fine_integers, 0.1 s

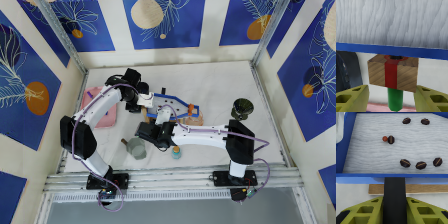R 236 39 162, 78 7 -63, -9 -97 -22, 20. L 339 146 158, 25 -15 -96, -96 9 -26, 44. Camera -177 -33 935, 52 4 -86, -1 -100 -5
23648,3887,16235,-26845,2583,-12686,2013,33887,14609,15762,-20187,22551,-4263,4392

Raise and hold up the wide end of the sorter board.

23669,4117,15642,-27252,2194,-12892,788,33016,16527,19596,-20462,21852,-4005,4468
